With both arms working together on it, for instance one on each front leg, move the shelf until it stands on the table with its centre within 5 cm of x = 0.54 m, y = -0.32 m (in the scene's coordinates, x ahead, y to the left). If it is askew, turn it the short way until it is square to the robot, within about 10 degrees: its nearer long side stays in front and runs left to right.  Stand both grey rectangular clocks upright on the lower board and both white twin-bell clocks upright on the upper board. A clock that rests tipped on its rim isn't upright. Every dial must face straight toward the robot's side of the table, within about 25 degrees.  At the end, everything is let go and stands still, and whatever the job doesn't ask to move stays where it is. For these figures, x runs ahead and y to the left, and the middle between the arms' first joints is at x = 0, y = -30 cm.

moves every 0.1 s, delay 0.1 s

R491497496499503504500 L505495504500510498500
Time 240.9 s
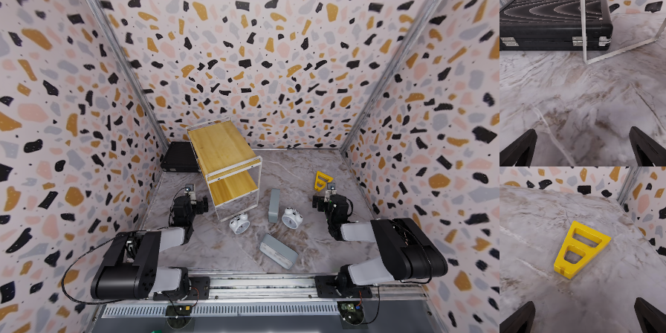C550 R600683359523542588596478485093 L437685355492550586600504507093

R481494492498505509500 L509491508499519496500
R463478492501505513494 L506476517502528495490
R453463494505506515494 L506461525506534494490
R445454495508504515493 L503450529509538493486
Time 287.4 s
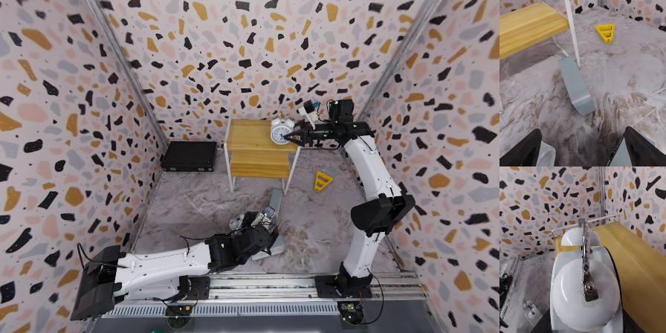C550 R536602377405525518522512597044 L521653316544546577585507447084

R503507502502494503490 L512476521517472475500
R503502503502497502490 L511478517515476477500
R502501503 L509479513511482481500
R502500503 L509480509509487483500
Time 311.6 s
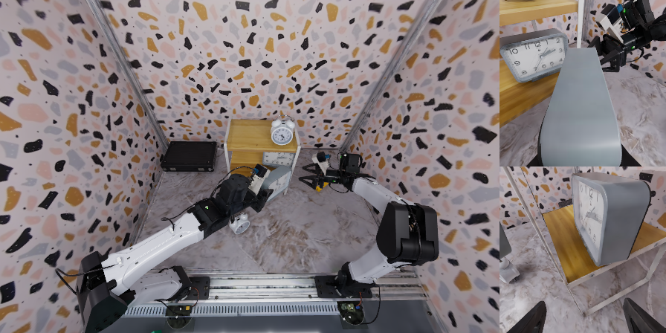C550 R561651365415534540545510589073 L517628335570539560568488428042

R472503457507525493508 L442467479512527490490
R465500464509524496506 L440477479511525492490
R458498472510523500508 L436486481512520494490
R455497476510522504505 L434492482512517495490
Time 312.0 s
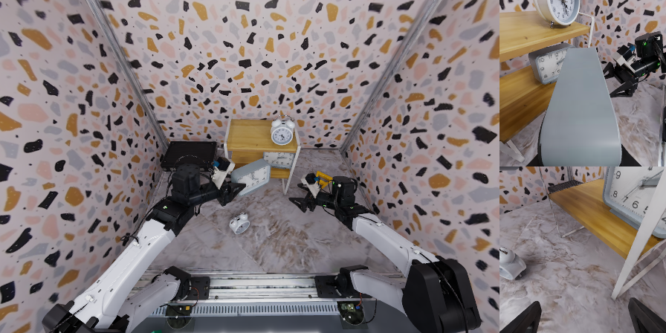C550 R549657343426541553559503581083 L493622336580530552557486419042

R454495480510522508507 L433498488513512496490
R454492483510522510505 L434501495513509496490
R454490484510522513505 L437507509512506497490
R453490485509523515500 L438510521511503498490
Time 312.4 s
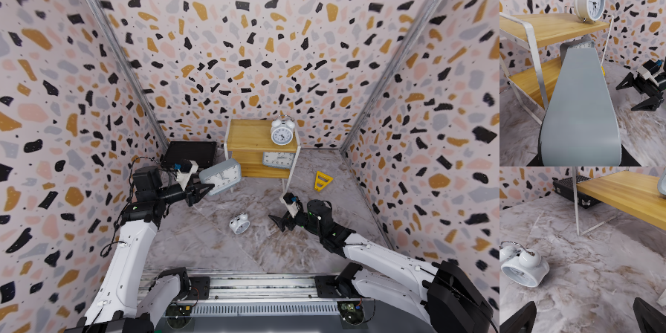C550 R528663329430541559564498577091 L465627338580526555559487420042

R454496485508524515500 L449507538511504500490
R454498484508525516500 L459505550511506501490
R458495488509524516500 L480502554510510500490
R460489493509523517500 L495500552509512498490
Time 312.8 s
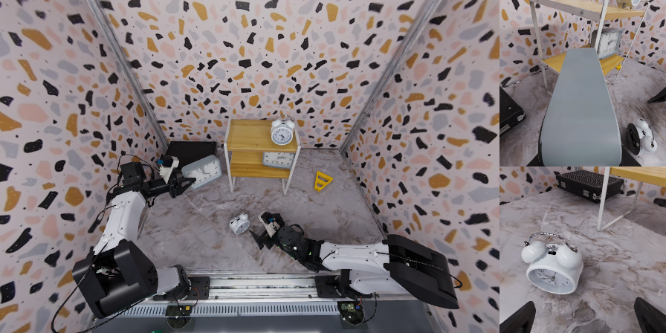C550 R510674316437540566570494571093 L446636353578528556561485422042

R469483500508520518500 L507493539509512497490
R476484501507516516500 L513488530510512496490
R487483503505511513500 L511483516510509496490
R492482503503507511500 L507480508510507496490
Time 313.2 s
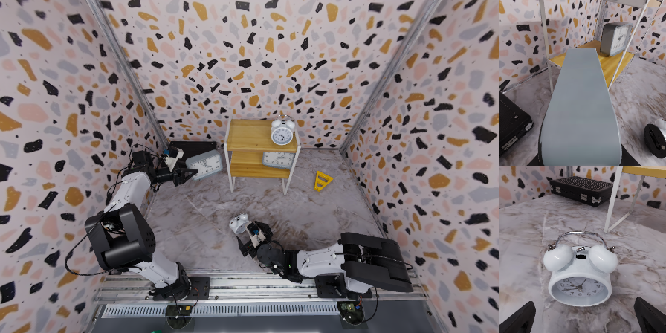C550 R500678312444534576579492561093 L445642366582529550555485418042

R495480504502505511500 L504479502509506496490
R495481503501504510500 L504478501509505496490
R495482503501503510500 L505481500508505496490
R495483502501503509500 L505483499507505495490
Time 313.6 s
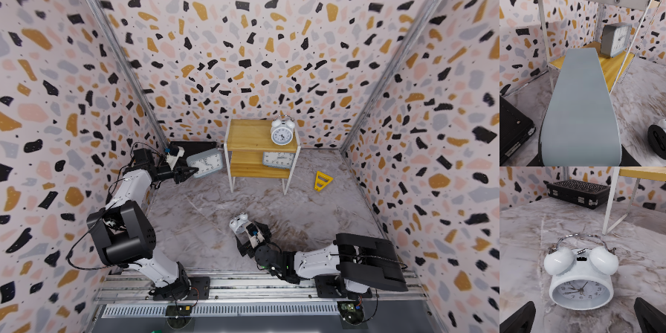C550 R499678313445532578580493559093 L445641368582528550554487417042

R496483502501503509500 L505483499507505495490
R496483502501503509500 L505483499507505495490
R496483502501503509500 L505483499507505496490
R496484502501503509500 L505483499507505496490
R496484502501503509500 L504484500506504496490
R496485502501502508500 L504486500505504496490
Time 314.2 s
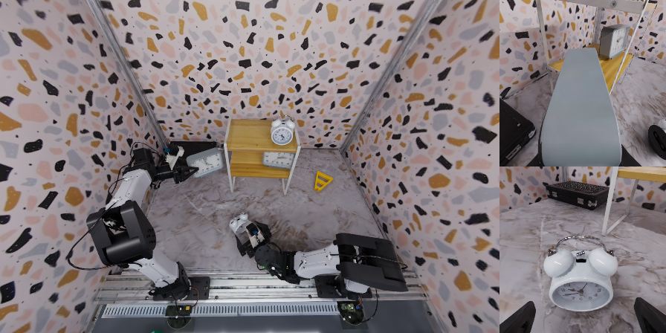C550 R499677313446531578581494558093 L446640368583526549553489416042

R496486501501502507500 L504487500504503496490
R496487501501502507500 L504487500504503496490
R496487501501502506500 L504487500504503496490
R496488501501501506500 L504487499504504496490
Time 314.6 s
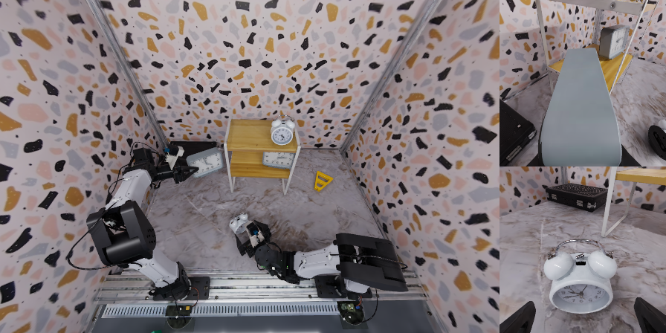C550 R499676313446530578581495558093 L446640368583526549553489416042

R497488501501501506500 L504487499504504496490
R497489500501501506500 L503489500504503497490
R497489500501501506500 L503492499503503497490
R497490500501501505500 L503493499502502497490
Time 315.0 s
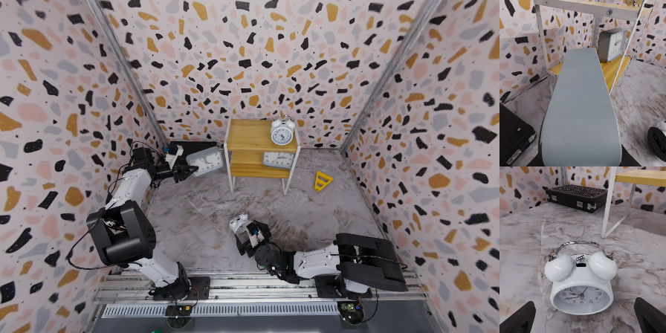C550 R499676313446530579581496558093 L446638368584525549552490415042

R498490500501501505500 L503493499502502498490
R498490500501501505500 L503493499502502498490
R498490500501501505500 L503493499502502498490
R498491500500501505500 L502493499502502498490
R498491500500501505500 L502493499502502498490
R498491501500501505500 L502493499502502498490
R498491501501501504500 L502493499502502498490
R498491501501501504500 L502493499502502498490
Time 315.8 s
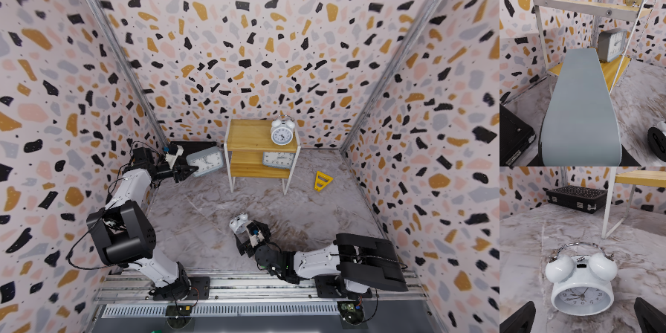C550 R499676313445529579581496558093 L446638368584524549552490415042

R498491500501501504500 L502494499502502498490
R498492501501501504500 L502496500
R498492500501501504500 L501499500
R498492501500501504500
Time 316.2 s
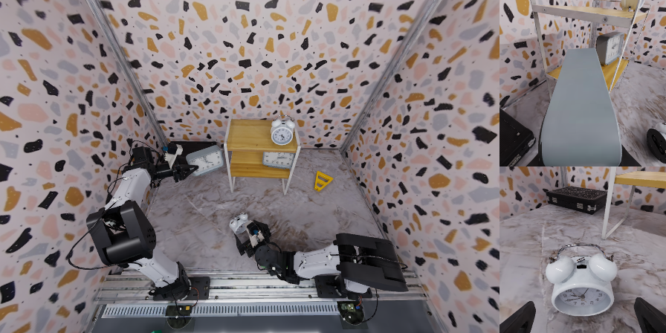C550 R498675313445529579582497558093 L447637367585522548551490414042

R498493501500501503500
R498493500500501503500
R498493500500501503500
R499493500500501503500
R499493501500501503500
R499493501500501503500
R499493501500501503500
R499493501500501503500
R499493501500501503500
R499493501
R499494500
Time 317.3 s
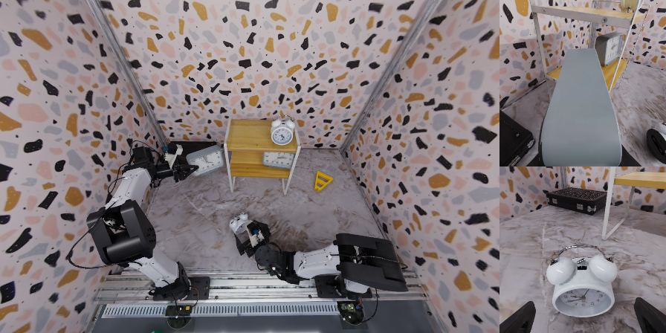C550 R498675313445528579582498557093 L447637368585522548550490414042

R499495500
R499495500
R499496500
R499496500
R500497500
R500497499
R492500505502498503500 L511499510500504499490
R484502510503496505500 L522499520501507498490
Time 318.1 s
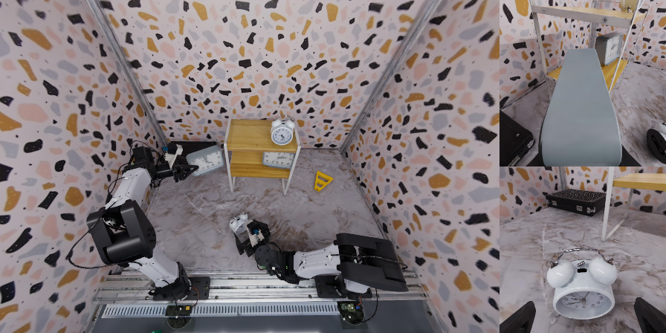C550 R498674313445527579582499557093 L447637368585522547550491414042

R482511514502496504500 L533501526500511498490
R484521516502496502500 L537504526498512498490
R487524516501497500500 L537504524498512498490
R487525515 L537504520498512499490
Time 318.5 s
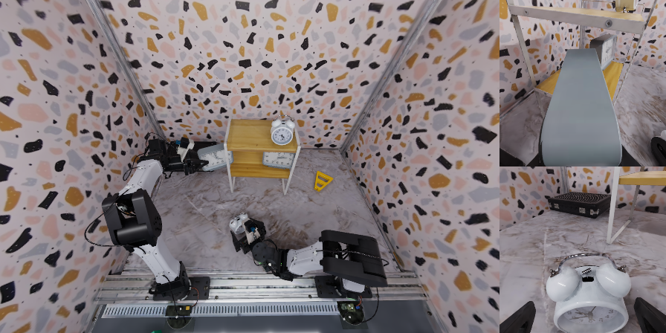C550 R493679318444525579581501558093 L459637378592520534537491407042

R489523513501498500500 L539505515497513499490
R492522512501499499500 L541505514498513499490
R498517507 L541507509498513499490
R502512503500499497500 L540510505497513499490
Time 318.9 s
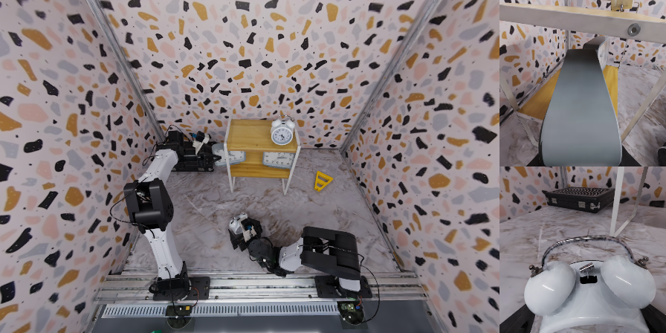C550 R491685321444525579582501558093 L472638383596520522524491403042

R503507502500499497500 L532509505498511500490
R503507501500499497500 L524509506499508501490
R503507501500499497500 L512508502500504501490
R503507501500499497500 L504508500500501500490
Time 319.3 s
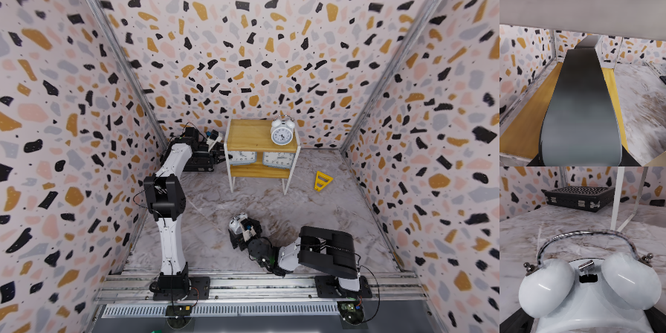C550 R491685321444525579582502558093 L483641387597520510512492401042

R503507501500499497500 L501511499
R503507501500499497500 L501515499
R503507501500499497500 L502515499
R503507501500499497500 L503513499499499501490
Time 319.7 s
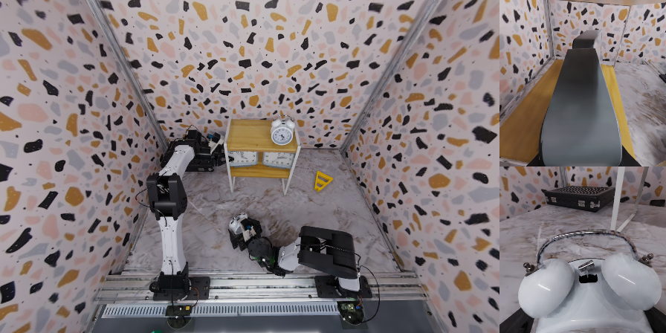C550 R491685321444525579582501558093 L484644387598518509511492401042

R503507500 L501512498498498503490
R503506500 L500511499498498505490
R502506499 L500504498497497506490
R502506499 L500498498497497506490
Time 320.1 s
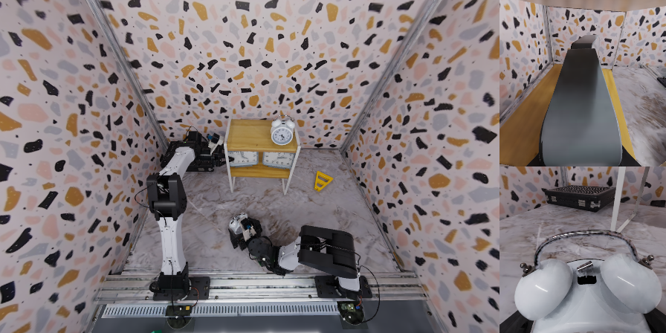C550 R491686322444525579581500558093 L485644387599514508509492401042

R503506499 L500500499497497506490
R503506499 L500502499498497506490
R503506499 L500501499498498506490
R502506499 L500502499499498506490
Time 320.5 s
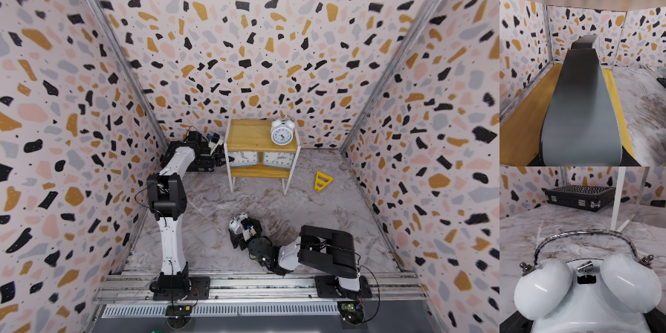C550 R491686322444525579581500558093 L485644387599515508510491401042

R502505499 L500501499499498506490
R502505499 L499503499499498505490
R502504500 L498503500499498504490
R502504500 L498502500500498504490
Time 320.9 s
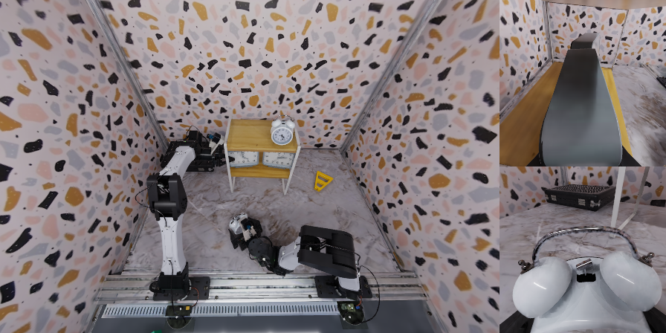C550 R491686322444526579581500558093 L485644386598517508510490401042

R501504500 L498501500500498504490
R502504500 L498501500500498504490
R502504499 L498502500500498504490
R502504499 L498502500500498504490
R501504500 L498501500500498504490
R501503500 L498502500500498504490
R501503500 L498501500500498504490
R501503500 L498501500500498504490
R501503500 L498501500500498504490
R501503500 L498501500500498504490
R501503500500500499469 L498502500500498504523
R501503500500500499469 L498501500500498504523
R501502499500500500481 L498501500500498504518
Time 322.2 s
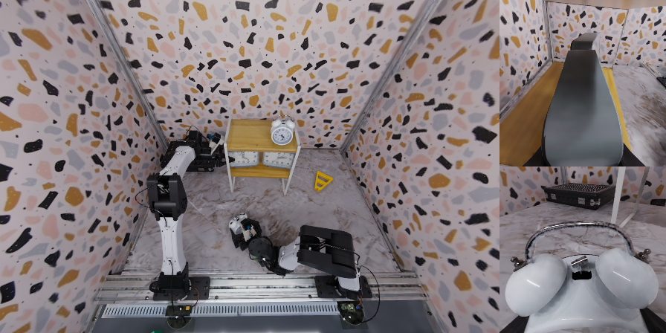C550 R491687322444526578581499558081 L485645386598517508510490401054

R501501499500500500481 L498501500500498503500
R501501499500500500481 L498501500500498503500
R501502499 L498501500500498503500
R501501499 L498501500500498503500
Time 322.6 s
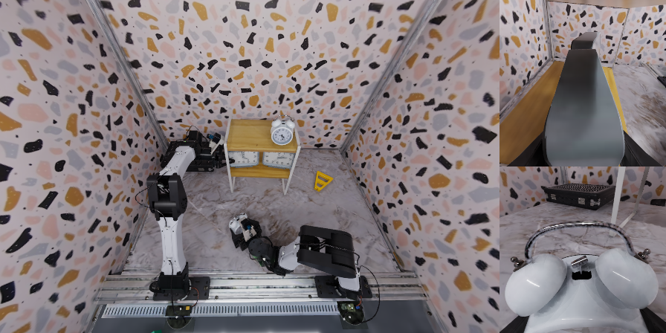C550 R491687322444526578581500558081 L485645387598517508510491401064

R503494499499500496490 L489501496499498503500
R505486499498501493490 L479502493498497503500
R508471501498503492490 L470500492498496503500
R509457504498506493490 L463500494499495503500
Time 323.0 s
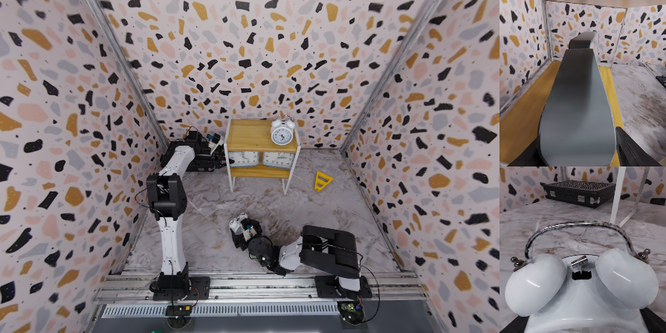C550 R492686321445530578581497558081 L484644385598518508510490401064

R507435513500511497490 L463501496499495502500
R506420522502516500490 L467505496498495502500
R507410528502519502490 L475512497496497502500
R512408530502520502490 L479515499494497501500
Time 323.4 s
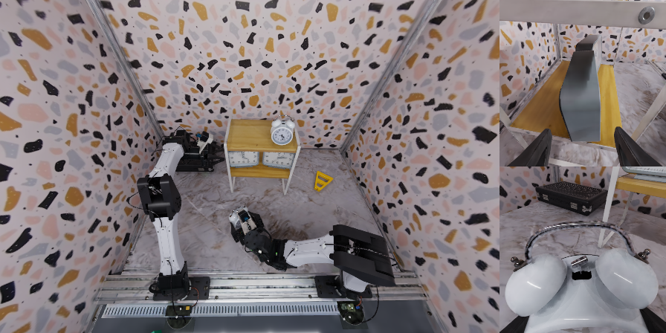C550 R493670325452533581585492553081 L473640385597518515516496401064

R515410529501520501490 L486515501495498501500
R518411529501519500490 L491516501494498501500
R519411528501519500490 L495516501494499501500
R522410528502519500490 L496516501494499501500
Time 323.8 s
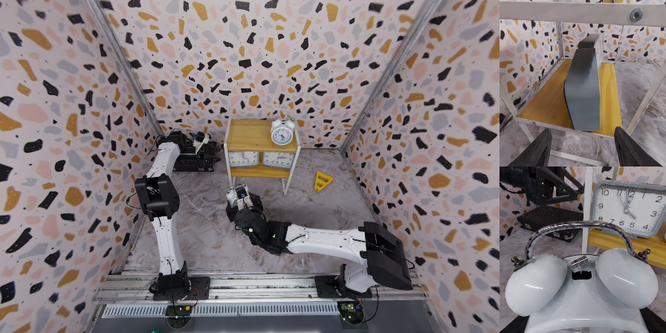C550 R492642336468532589593492536081 L469640385597518516517496402064

R522410528502519501490 L496516501494499501500
R521416529502518500490 L496515501494499501500
R518432529501517499490 L496516501494499501500
R517444528500515498490 L496516501494499501500
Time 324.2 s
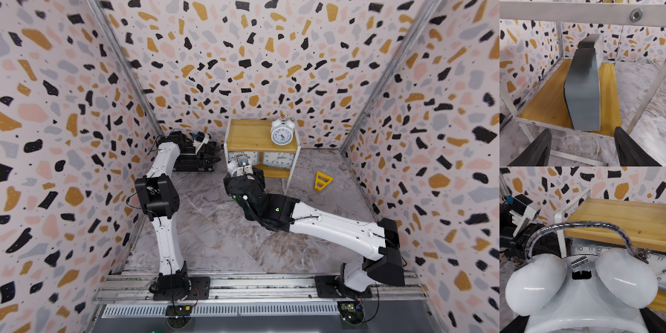C550 R494615345479528594597496523081 L470640385597518516517496402064

R516455523500513499490 L496516501494499501500
R515461520500511501490 L496516501494499501500
R514468513501509502490 L496515501494499501500
R512473510502507503490 L496515501495499501500
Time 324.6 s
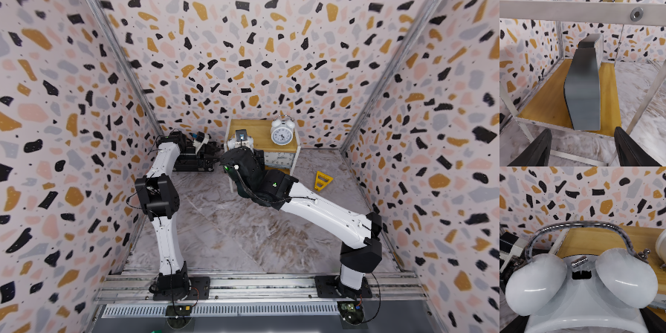C550 R495601355489528595599495513081 L469641385597518516517495402064

R511480504502505504490 L496513501496499501500
R510483501503504504490 L497510500497499501500
R509484499503504504490 L497509500497499501500
R508483499503504505490 L497509500497499501500
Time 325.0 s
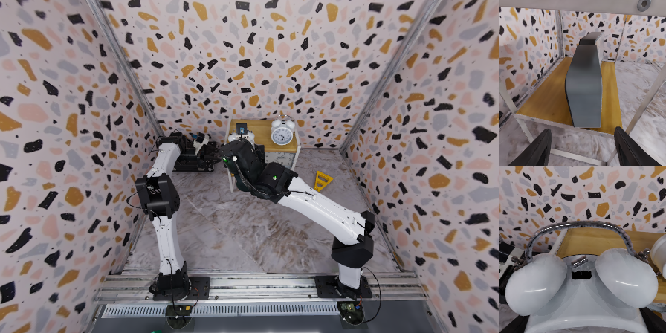C550 R496600356491529595599495511081 L469642385597519516517493402064

R508483499503504505490 L497507501
R508483499503504505490 L497506501
R508483498503504505490 L497506501
R509482498504504506490 L497506501
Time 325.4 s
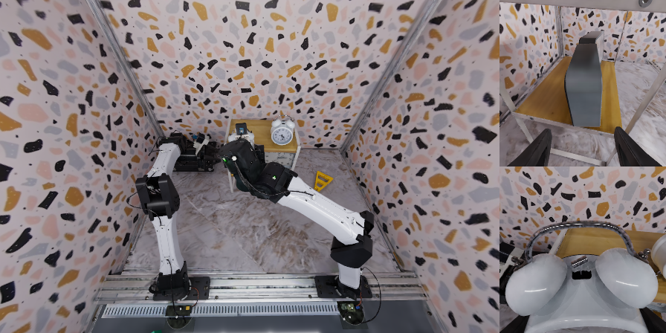C550 R495601356491529595599494511081 L469642385597519516518493402064

R509482498504504506490 L497506501
R509482499504504506490 L497506501
R508482499504504506490 L497506501
R508482498504504506490 L497506501
R509482498504504506490 L497506501
R508482498504504506490 L498506501
R509482498504504506490 L499506500
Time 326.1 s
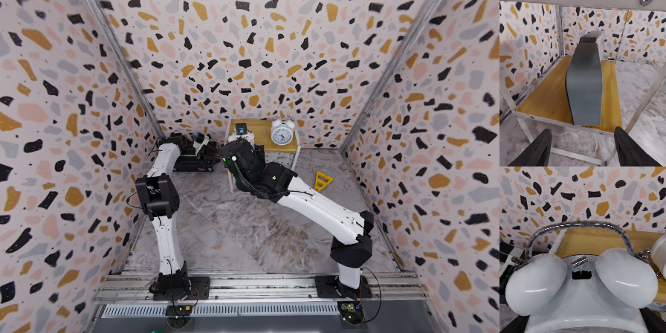C550 R496601356491529595599494511081 L469643385597519516518493402064

R509482498504504506490 L500504500
R508482498504504506490
R508482498504504506490
R508482498504504506490
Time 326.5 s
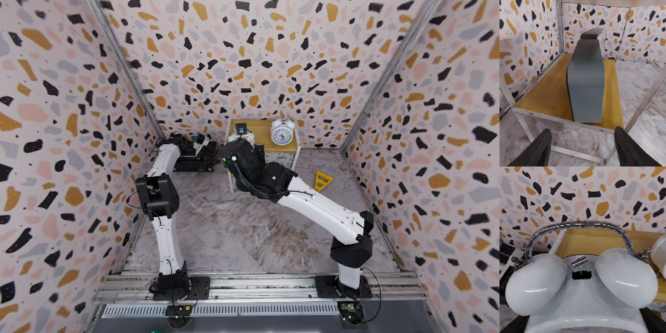C550 R496601356491529595599494511081 L469644385597519516518491402064

R506483513504503506490
R503484528504502507490
R505489541503502506490
R506497547501502503490
R504502541
R501503535500500501490
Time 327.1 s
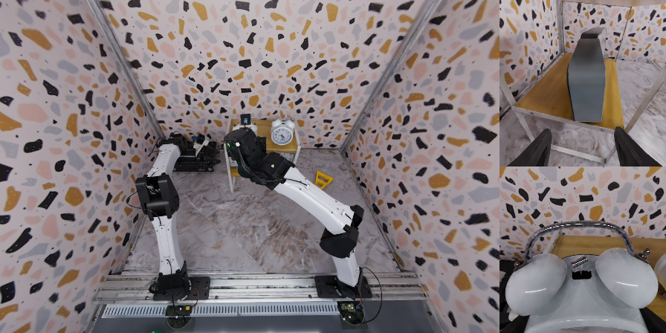C550 R498602372496528596600497505081 L468644385597520516518491402064

R500494522502500503490
R499484514504500506490
R501481503505499506490
R504476497505499506490
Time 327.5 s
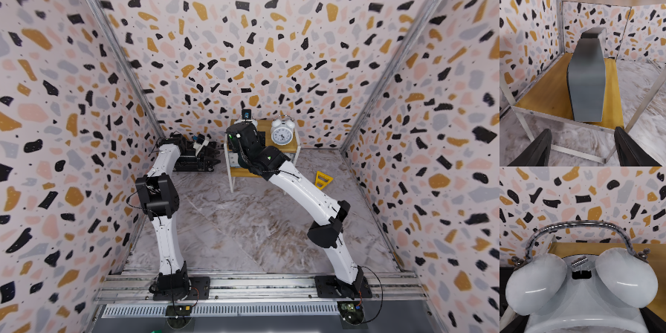C550 R498603379497528596600499504081 L468644385597520516519491402064

R504480496505499505490
R506481495504498505490
R506484495503498504490
R506487496503498503490
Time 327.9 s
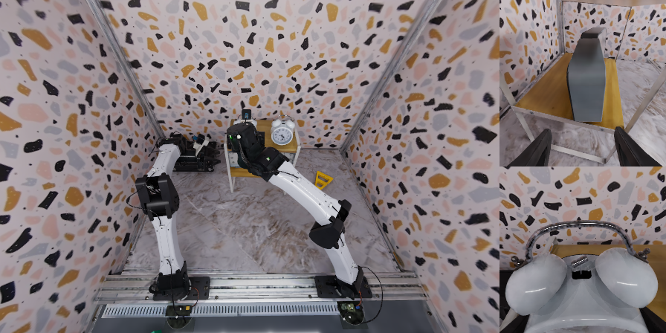C550 R498603379496525597600501504081 L468644385597520516519491402064

R506491498502498502490
R505495498
R505500500500499501490
R505506501499499500490
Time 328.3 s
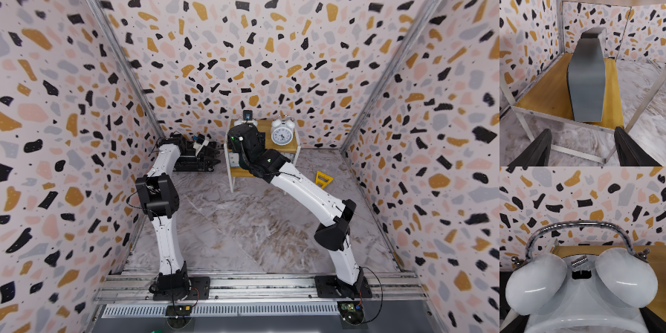C550 R498603379495524597600502505081 L468644385597520516519491402064

R505508501498499498490
R504510501497500497490
R504509501496500496490
R504508501496500496490
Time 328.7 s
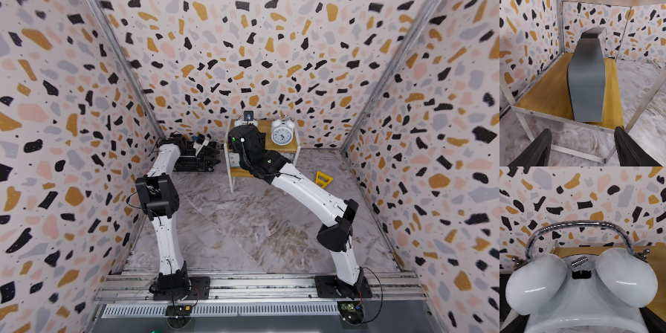C550 R498603379494522597600503505081 L468644385597520516519491402064

R504508501496500496490
R503508501497500497490
R502507501497500497490
R502508501497500497490
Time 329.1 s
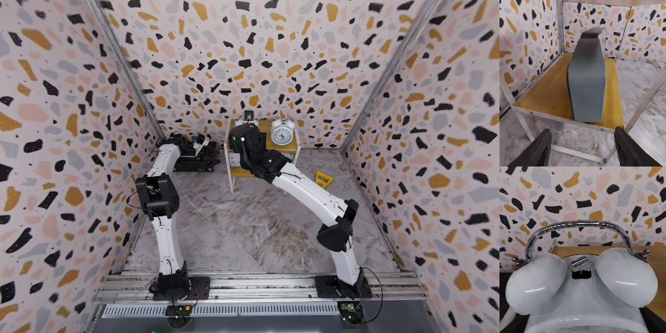C550 R499603379495523597600502505081 L468644385597520516519491402064

R502507501497500497490
R502507501497500497490
R502507501497500497490
R501507501497500498490
R501507501498500498490
R501507501498499498490
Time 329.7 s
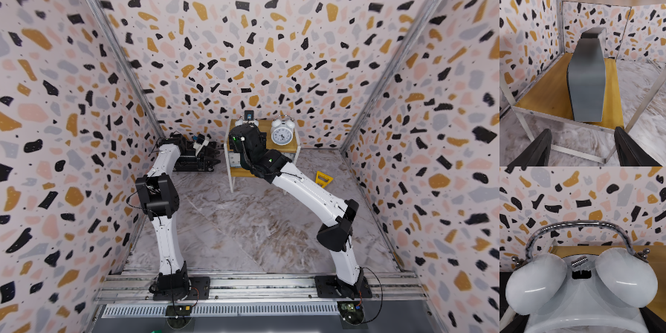C550 R499603379495524597600502505081 L468644385597520516519491402064

R501507501498500498490
R501507501498500498490
R501507501498500498490
R501507501498500498490
R501507501498500498490
R501507501498499498490
R501507501498500498490
R501507501498500498514
R501507501498500498513
R501507501498500498511
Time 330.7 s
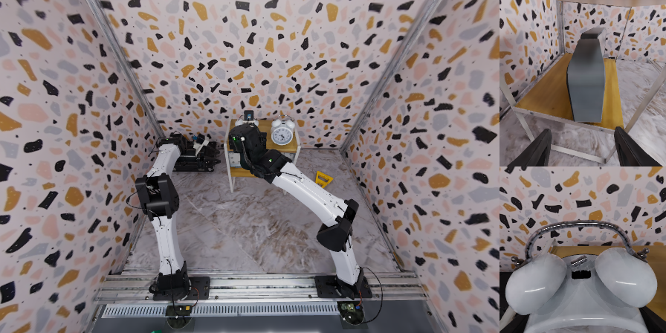C550 R499603379495524597600502505087 L468644385597520517519491402064

R500507500498499498500
R499506499
R499505499
R501499487499500500500
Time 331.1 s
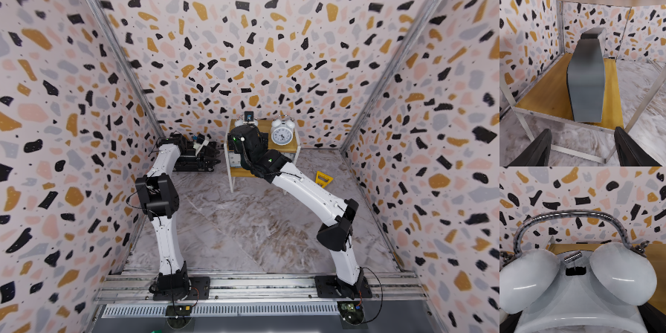C550 R499605380496525597600500505093 L468644385597520517519491402064

R503496475500501501500
R504491462
R506476451502501504500
R505470451503499504500
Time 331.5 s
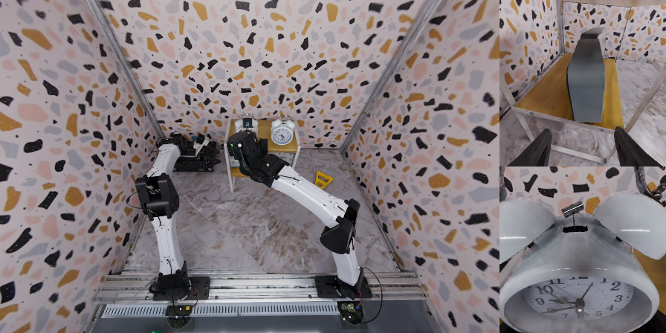C550 R500610375498528596600497504093 L468644385597520517519491402064

R506472459503500504500
R508479475502501503500
R507484485502501503500
R506488490
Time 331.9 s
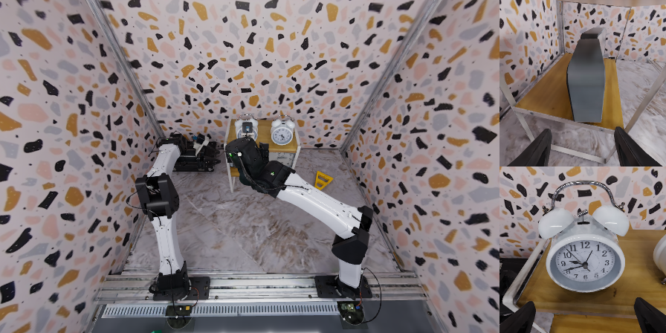C550 R499605365495527596600498505093 L468644385597520517519491402064

R505487491502500503500
R505483491502500503500
R505481491503500504500
R505481491503500504500
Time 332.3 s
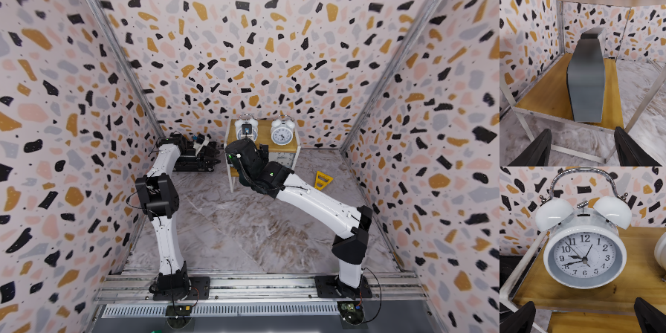C550 R499607365496528596600496505093 L468644385597520517519491402064

R505481491503500504500
R505481491503500504500
R505480491503500504500
R504482492503500504500
R503486494502500503500
R501493497
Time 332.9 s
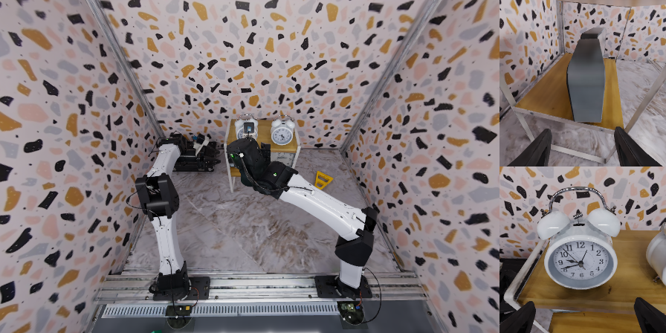C550 R501603364496526596600499505093 L468644385597520517519491402064

R500496497
R500496498
R499496498
R499496498
